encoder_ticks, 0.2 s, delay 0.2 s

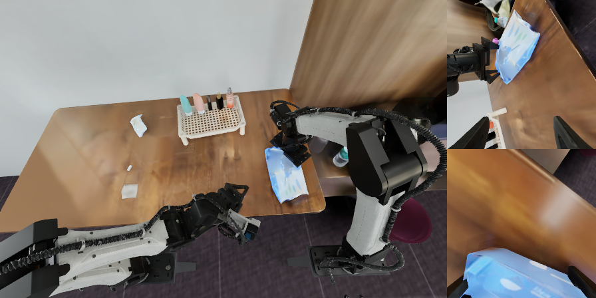R joints 19 117 77 -48 10 75, 363 -217 15, 9 -15 -98, -83 -56 1, 94. L joints -66 80 27 20 -10 73, 181 -17 101, 50 -68 -54, -46 31 -83, 69. Camera 0 1 700, 51 5 -86, -4 -100 -8
2263,3381,2922,1502,2163,2899,94,1299,2963,2358,2279,1932,2877,69

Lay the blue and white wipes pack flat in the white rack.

2368,3292,2784,1562,2155,2877,94,1113,3077,2309,2544,1807,2933,68
